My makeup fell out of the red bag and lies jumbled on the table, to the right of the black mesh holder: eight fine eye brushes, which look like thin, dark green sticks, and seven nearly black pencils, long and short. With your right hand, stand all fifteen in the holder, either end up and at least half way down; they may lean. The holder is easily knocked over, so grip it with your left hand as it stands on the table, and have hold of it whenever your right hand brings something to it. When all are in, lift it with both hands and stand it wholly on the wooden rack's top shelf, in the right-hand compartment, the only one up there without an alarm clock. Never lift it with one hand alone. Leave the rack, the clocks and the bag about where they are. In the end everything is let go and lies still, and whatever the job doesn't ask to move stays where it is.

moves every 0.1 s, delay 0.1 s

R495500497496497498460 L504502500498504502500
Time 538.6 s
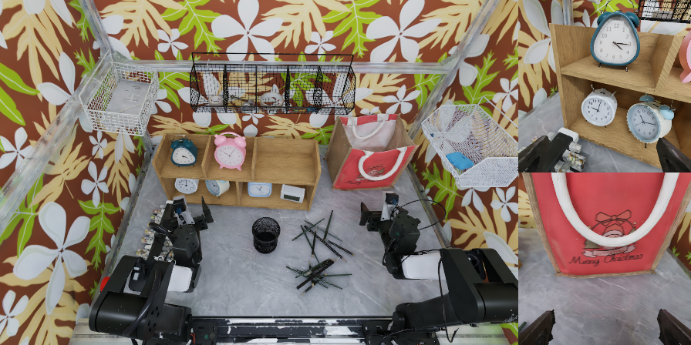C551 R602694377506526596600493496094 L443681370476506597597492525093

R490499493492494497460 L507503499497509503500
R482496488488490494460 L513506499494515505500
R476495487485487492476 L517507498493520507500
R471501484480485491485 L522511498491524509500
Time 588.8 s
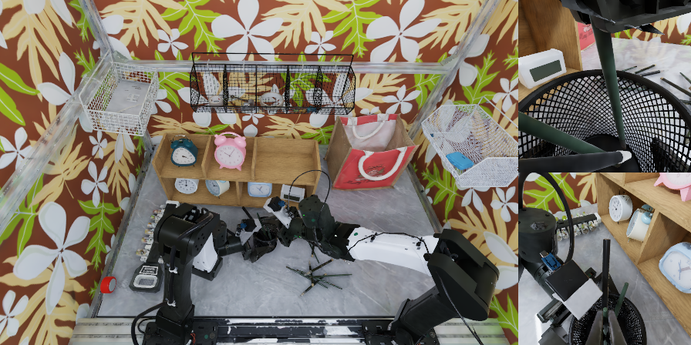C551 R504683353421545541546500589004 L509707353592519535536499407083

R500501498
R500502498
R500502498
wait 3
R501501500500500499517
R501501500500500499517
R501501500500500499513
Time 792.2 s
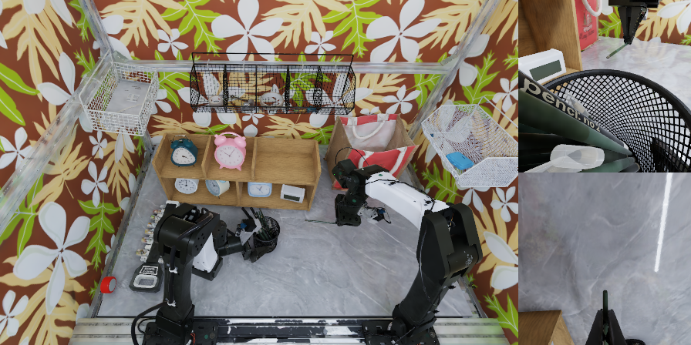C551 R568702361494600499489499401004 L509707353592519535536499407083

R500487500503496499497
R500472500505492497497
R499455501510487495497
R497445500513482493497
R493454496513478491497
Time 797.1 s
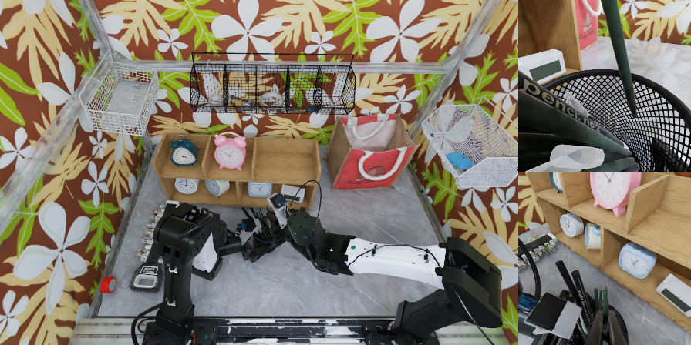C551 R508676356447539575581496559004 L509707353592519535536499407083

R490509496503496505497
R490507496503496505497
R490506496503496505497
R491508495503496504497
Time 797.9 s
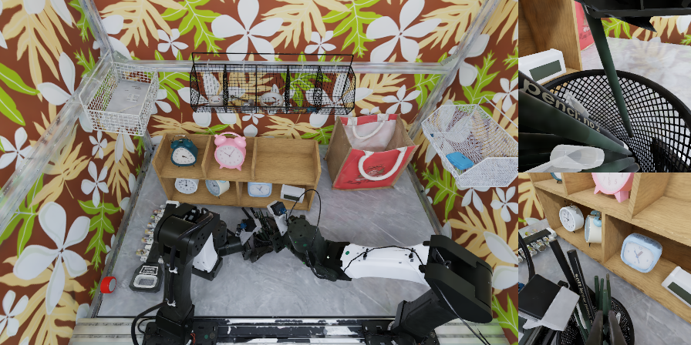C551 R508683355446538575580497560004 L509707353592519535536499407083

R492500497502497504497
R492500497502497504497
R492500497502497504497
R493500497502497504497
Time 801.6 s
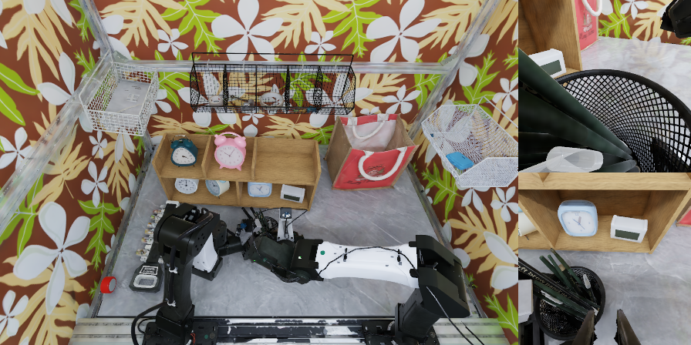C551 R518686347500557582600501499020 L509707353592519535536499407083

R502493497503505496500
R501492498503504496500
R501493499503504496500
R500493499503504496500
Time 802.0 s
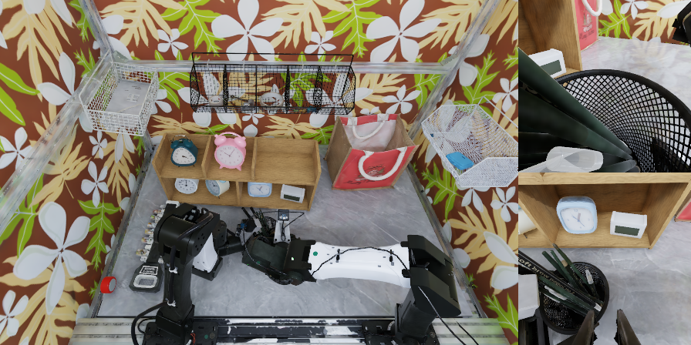C551 R516686345502558582600501497020 L509707353592519535536499407083

R502493500504503496500
R505493500504503496500
R507492501504503496500
R506492502504502496500
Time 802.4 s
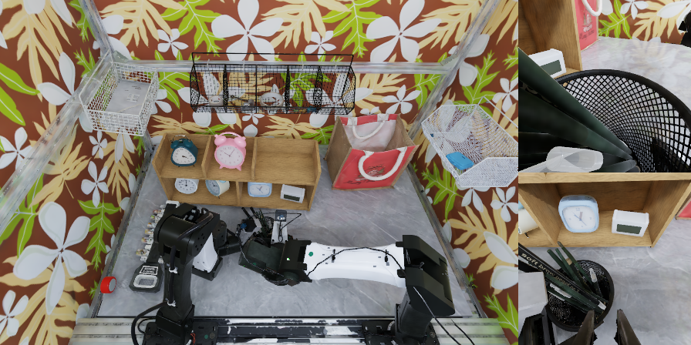C551 R515686345503558581600501496020 L509707353592519535536499407083

R506492502504502496500
R505492502504502496500
R504493502503502496500
R503496501502501497500
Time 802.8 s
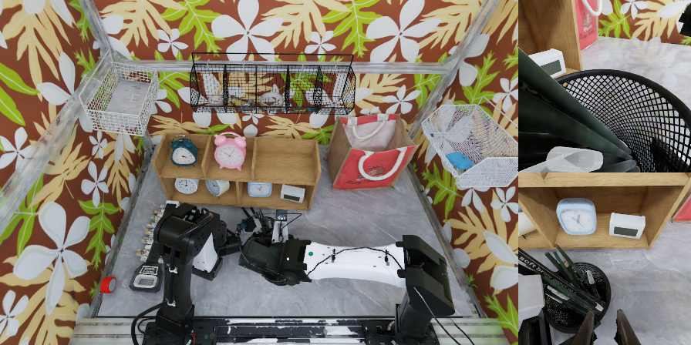C551 R516685345505556582600499494020 L509707353592519535536499407083

R503499500
R502501500
hold
hold
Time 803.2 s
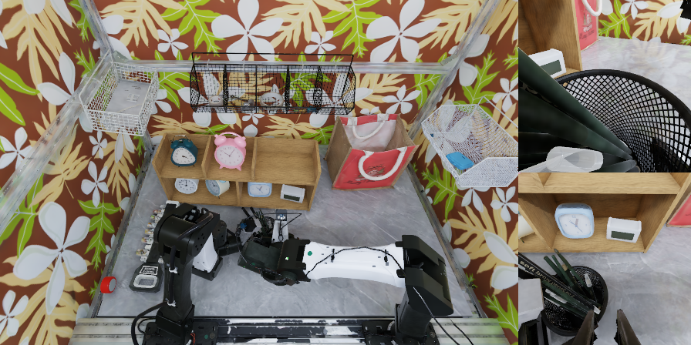C551 R516684345507555583600497494020 L509707353592519535536499407083

hold
R500504502
R500506506
R500510510
R500514514
R501517516
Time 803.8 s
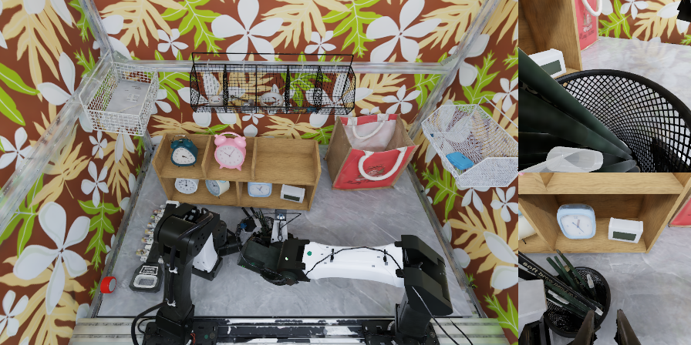C551 R516685346506554584600498494020 L509707353592519535536499407083

R501518517
R500517516
R499516515
R498516515
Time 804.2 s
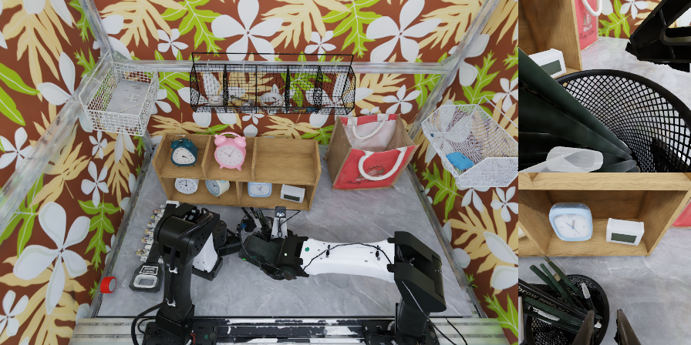C551 R516688351508554584600497492020 L509707353592519535536499407083

R498516514
R498515510498498501500
R498514508497498501500
R498513507497498501500
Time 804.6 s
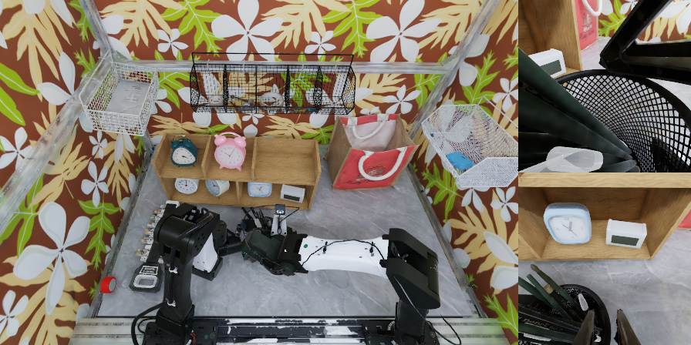C551 R517691355508553584600497492020 L509707353592519535536499407083

R499513508497498501500
R500513507497498501500
R499513507497498501500
R499513507497498501500
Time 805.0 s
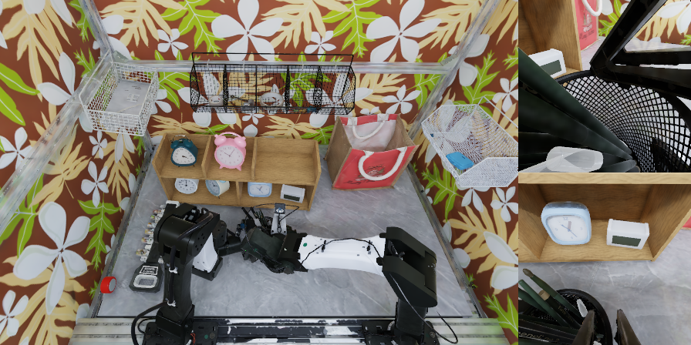C551 R517693357508553585600497492020 L509707353592519535536499407083

R499512506497498501500
R499510504497498500500
R499509502497498500500
R499508502497498501500
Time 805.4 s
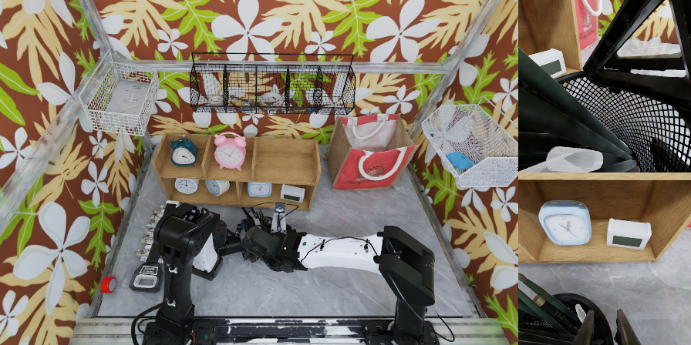C551 R517694358508553585600497492020 L509707353592519535536499407083

R499507502497498501500
R499507501497498501500
R499506501497498500500
R500504500
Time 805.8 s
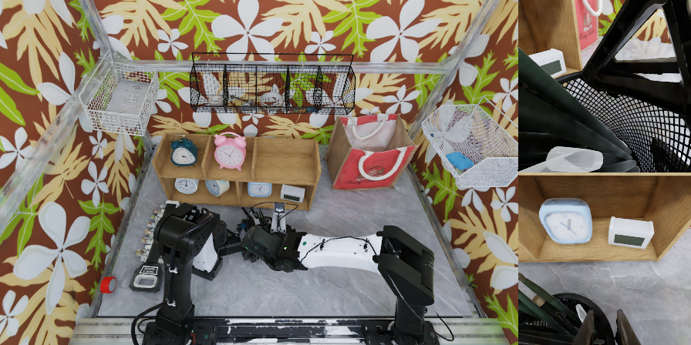C551 R516695358507554584600498493020 L509707353592519535536499407083

R501503500
R501503500
R502502499
R502502499
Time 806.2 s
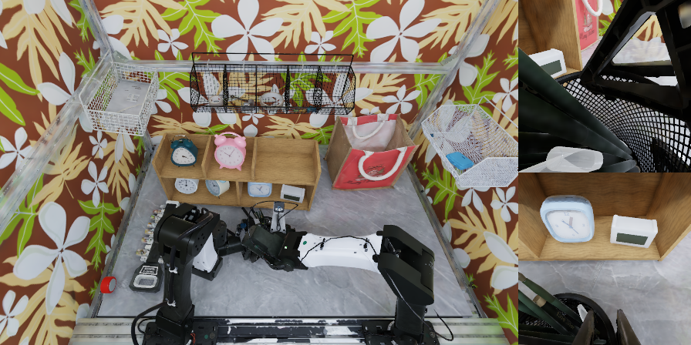C551 R516696359506555583600498494020 L509707353592519535536499407083

R502502499
R502502499
R502502499
R502502499
R502502499
R502502499
R502502499
R502502499
R502501499
R501501499500500500493
R501501499500500500493
R502501499500500499489
R503501499500500499490
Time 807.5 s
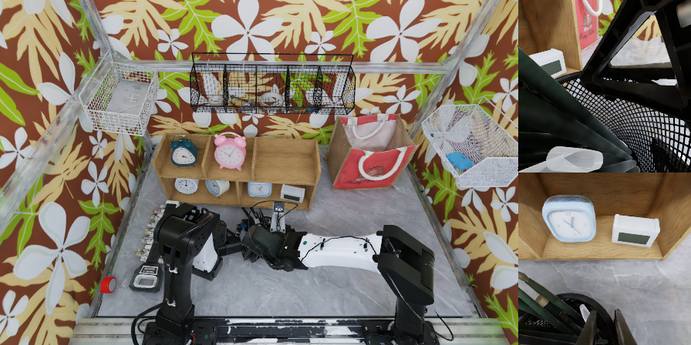C551 R515696359505555583600500494015 L509707353592519535536499407083

R503501499500501499491
R503501499500501499495
R503501499500501499495
R503501499500501499494
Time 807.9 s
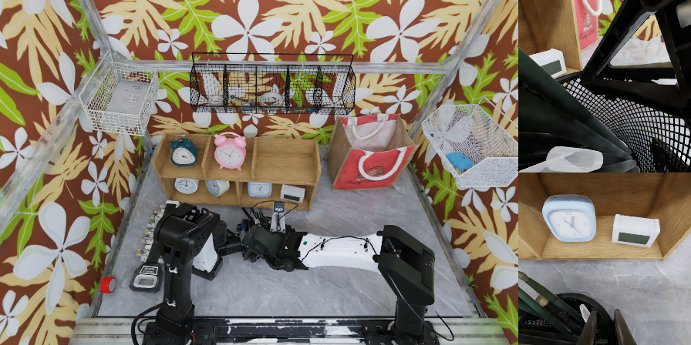C551 R515696359505555583600499495015 L509707353592519535536500407083

R503501499
R503501499
R503501499
R503501499
R503501499
R503501500
R503501499
R503495499 L500494499
R503489500 L500488500
R503480500 L500479500
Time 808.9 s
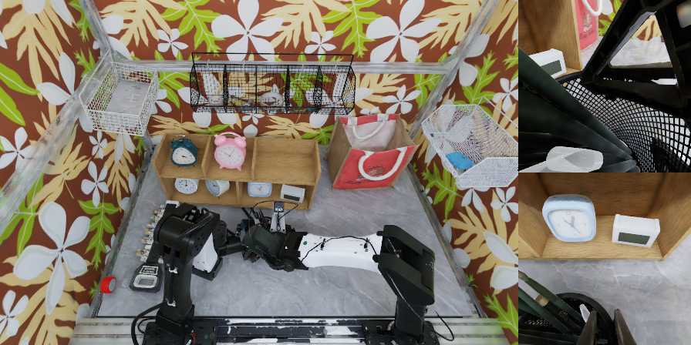C551 R515696359505555583600499495015 L509707353592520535536499407083

R504470501 L501470501
R506457504502499498490 L504457505502498498500
R509449507503498498490 L506449508503497498500
R511442511503496498490 L509442512503495497500
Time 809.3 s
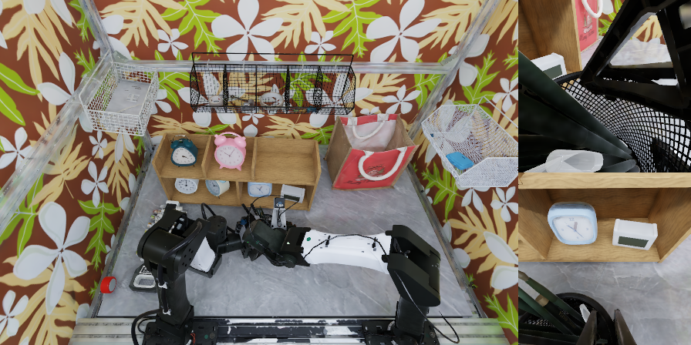C551 R515690359503557582600500496015 L509701353591522535537497407083

R513437515503495498490 L512438516503494497500
R514434518503494498490 L513435518503492498500
R514433518503493498490 L513433519503491498500
R514433519504491498490 L514433521503489499500
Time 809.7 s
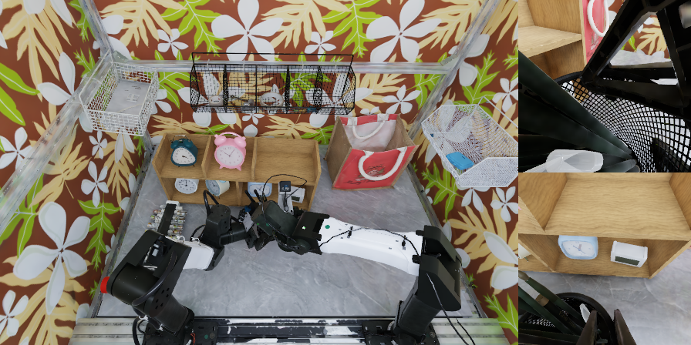C551 R519674362499558582600499502015 L513686356589522540542497409083

R515433521504490498490 L515434522504488499500
R515434523504487499490 L516435525504485499500
R514434525504485499490 L516435527505483499500
R512438528505482500490 L514440530506481500500
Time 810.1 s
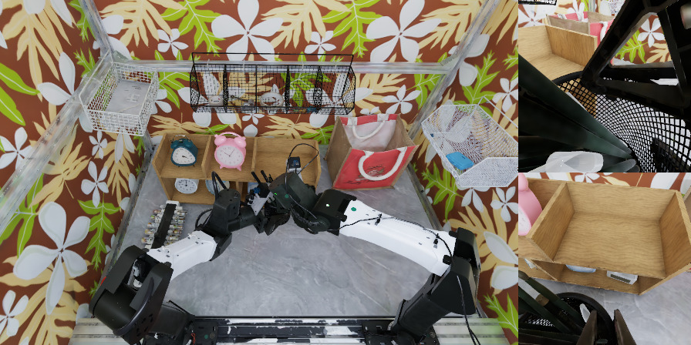C551 R524659369491559580599499512015 L518670362584523548551495414083

R509442531505480501490 L512444533507479500500
R505452536506478501490 L509454539507477500500
R503460541506477501490 L507462545508475500500
R498470546507477502490 L504473549508474501500
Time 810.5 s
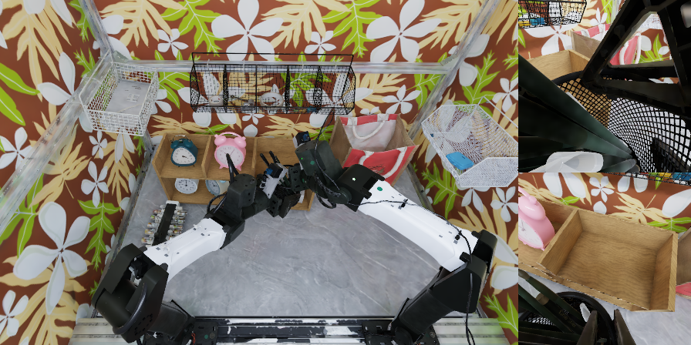C551 R528648378476561576595499531014 L524659370575524562565495424083

R492476549507477503490 L499479552507472501500
R490477536508483504490 L495481539508478501500
R489476533509484505490 L493480538509478502500
R489475534509484505490 L494479539510478502500
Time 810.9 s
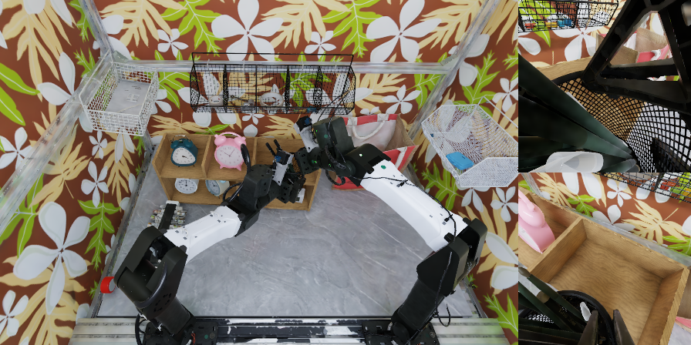C551 R529648391461563567586500550013 L527659382562526574578493437083

R490474539510483505490 L495479544511476502500
R489478538509483505490 L495482544510476502500
R489480534508484505490 L494485539509477502500
R489479533508484506490 L495484538509477502500
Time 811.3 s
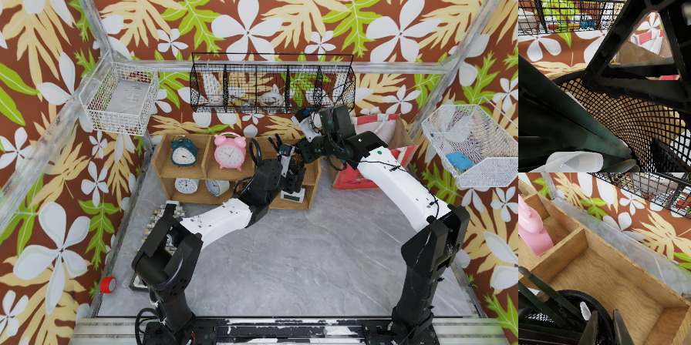C551 R529650402449563559577501564013 L527660393549526583587495451083

R489479529508486506490 L494484535510479503500
R490481525507487506490 L495486532509480503500
R491483518506490505490 L494488524508483502500
R492484514506493505490 L494489519508485502500
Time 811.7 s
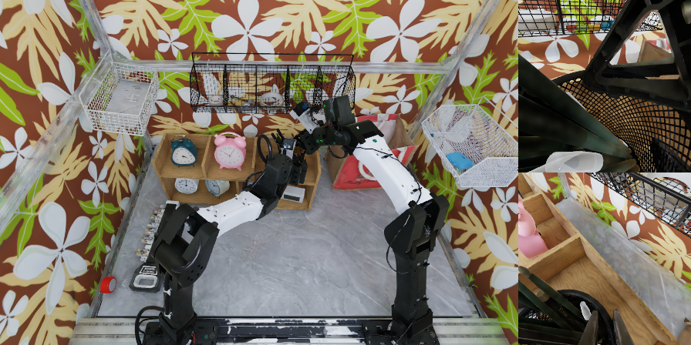C551 R528652411440561551566501575013 L528662402535526590593497464083

R492486508506497505490 L493492513508489502500
R493486506507499505490 L493491510508491502500
R493485506507501505490 L492489509508492502500
R494487505506502504490 L493492508507493502500
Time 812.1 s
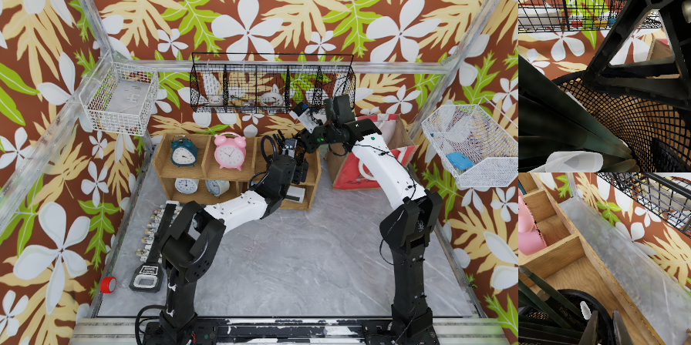C551 R528654413436560548561501579012 L528664404531525592595498469083

R493490505505502504490 L492495508507493501500
R493492505505502503490 L493497508507493501500
R493495505504503503490 L493499507506493500500
R493497505503503503490 L493501507505493500500
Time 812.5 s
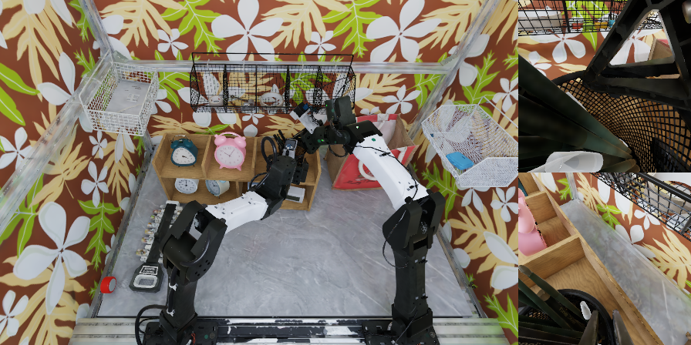C551 R528654413435558549561500579012 L528664404530524592595500469083

R494497504502503503490 L493501506504494500500
R493497505502503503490 L493501506504494500500
R493497505501503503490 L493501506504494500500
R493497505501503503490 L493501506503494500500
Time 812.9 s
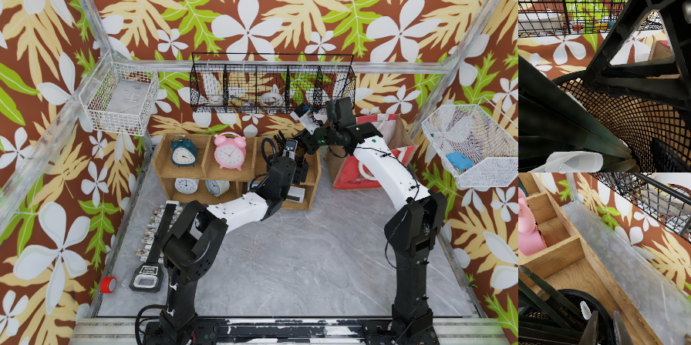C551 R528654413435557550561499580012 L528665404530522593595500470083

R493497505501503502490 L493501506503494500500
R493497505501503502490 L493500506503494500500
R493497505501503503490 L493501506503494500500
R493497504500503503490 L493500505502494500500
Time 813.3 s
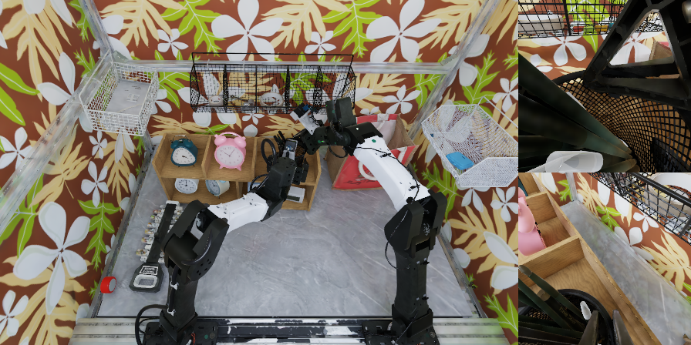C551 R528653413435557550560498580012 L528665405529521593595500470083

R493497504500503503490 L493500504502495501500
R493497504500503503490 L493500504501495501500
R493497504500503503490 L493501504501495501500
R496496505500503503490 L491501501501495501500
R498494506500503503490 L489501498501495501500
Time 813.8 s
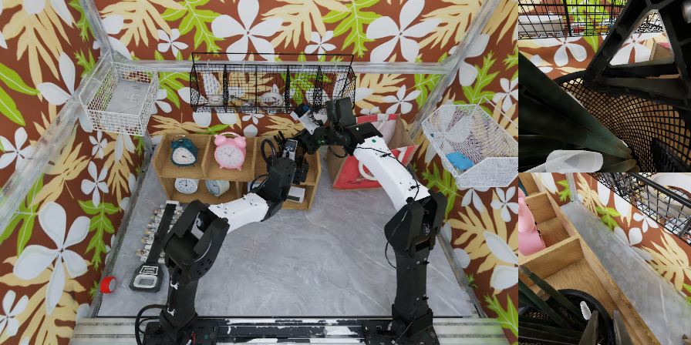C551 R528653413435557550560498580012 L528665405529520593595500470083

R498494506500503503514 L489501498501495501500
R499495506500503503513 L489501498500495501500
R500495506500502503511 L490501498499496501500
R502494503 L495501497
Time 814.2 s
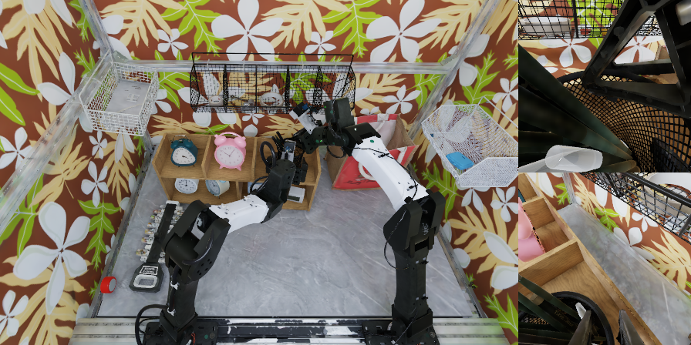C551 R527654414436557551563502577024 L527665405526518595597499474083

R503494503504498499500 L496501497499500503500
R503494503504498498500 L497501497499500503500
R503494503504498498500 L497501497499500503500
R503494502504498498500 L497502497499500503500
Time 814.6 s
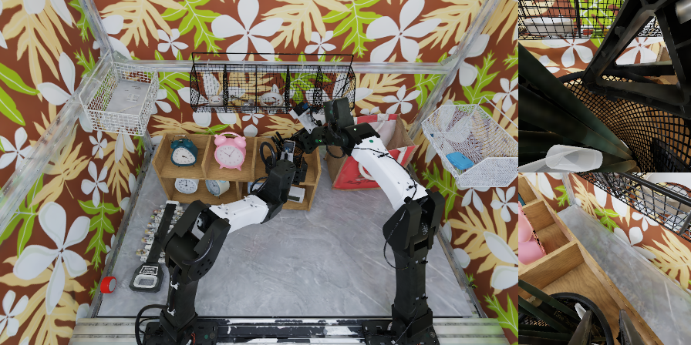C551 R527654414435557551564504577024 L527664405525518595597499475083

R505490499504498499500 L498502497498501503514
R508486497503499499500 L499501497498501503511
R512480494 L500500498499501502508
R515475490 L503491499
